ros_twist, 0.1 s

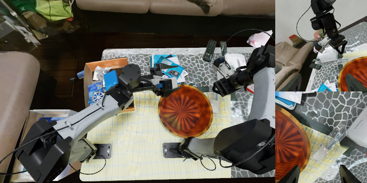R 278 -391 179, 17 -2 -98, 45 -89 10, 69. L 270 -149 292, 18 -98 -2, -84 -15 -52, 78. Camera 54 1 736, 34 -1 -94, -1 -100 1

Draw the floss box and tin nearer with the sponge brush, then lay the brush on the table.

right_twist: {linear: {x: -0.040, y: -0.057, z: -0.078}, angular: {x: 0.20, y: 0.18, z: -0.68}}
right_gripper: {position: 0.070}
left_twist: {linear: {x: 0.000, y: 0.000, z: 0.000}, angular: {x: 0.00, y: 0.00, z: 0.00}}
left_gripper: {position: 0.078}
